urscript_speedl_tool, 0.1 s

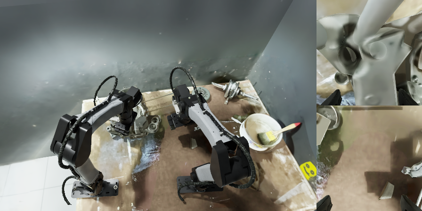R 111 802 430, -6 98 19, 96 0 30, 86. L -143 836 427, -6 100 3, 31 -1 95, 72. Camera 922, 1 83 55, 100 -1 0

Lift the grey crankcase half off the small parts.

speedl(in_tool([0.000, 0.000, 0.000, 0.00, 0.00, 0.00]), a=5) # right
rq_move(22) # right
speedl(in_tool([0.002, 0.002, 0.003, 0.00, 0.00, 0.00]), a=5) # left
rq_move(61) # left
